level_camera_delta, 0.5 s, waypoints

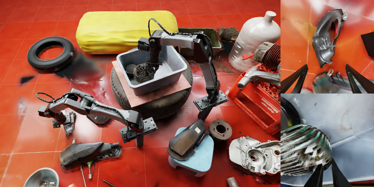R 70 859 779, -3 99 -12, 100 2 -8, 20. L -520 1127 545, -2 100 10, 96 -1 28, 92. Camera 1207, -1 82 58, 100 1 0

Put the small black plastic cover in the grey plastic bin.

R484543481499494498480 L492542506500499500501
